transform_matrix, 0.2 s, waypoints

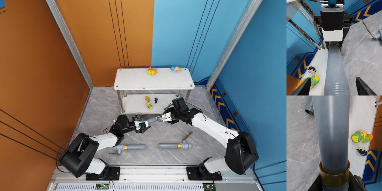R 323 -93 149, 44 44 -78, 78 23 58, 41. L 274 32 165, 40 -90 -17, -78 -24 -58, 75. Camera -124 53 893, 65 1 -76, 0 -100 -1
right matrix: -0.436 0.783 0.444 0.323 0.867 0.235 0.439 -0.093 0.239 0.576 -0.781 0.149; gripper: 0.041
left matrix: -0.481 -0.778 0.404 0.274 -0.369 -0.239 -0.898 0.032 0.796 -0.581 -0.172 0.165; gripper: 0.075

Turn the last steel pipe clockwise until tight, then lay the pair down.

right matrix: -0.435 0.783 0.444 0.323 0.868 0.234 0.439 -0.093 0.240 0.576 -0.781 0.149; gripper: 0.000
left matrix: 0.050 -0.918 0.394 0.272 -0.160 -0.396 -0.904 0.032 0.986 -0.018 -0.166 0.168; gripper: 0.076
